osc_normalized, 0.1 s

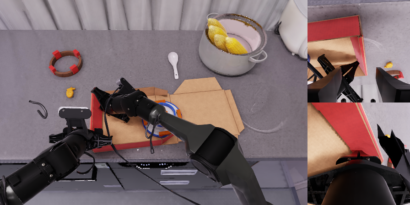R 389 173 35, 36 59 -72, 38 61 69, 0. L 253 185 118, 61 3 -79, 3 100 6, 55. Camera -8 -2 711, 52 -2 -85, -3 -100 0

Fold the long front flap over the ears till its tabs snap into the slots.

[-0.002, 0.000, -0.002, 0.000, 0.000, 0.000, 1.00, 0.022, 0.024, -0.025, -0.001, 0.030, 0.024, -0.25]
